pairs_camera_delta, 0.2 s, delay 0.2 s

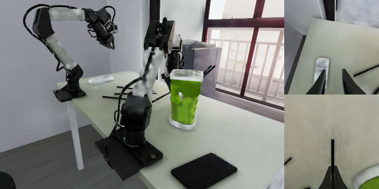R 159 -25 953, 2 94 34, 80 19 -57, 5. L -198 -306 1147, 38 53 76, 77 27 -58, 30. Camera 362, 0 -93 -36

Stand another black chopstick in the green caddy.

R: position x=+9 y=-95 z=-41 rotation rx=+10.1 ry=+9.4 rz=-7.3 grip=-5 | L: position x=+27 y=+16 z=-23 rotation rx=-1.8 ry=+5.2 rz=+9.8 grip=+1
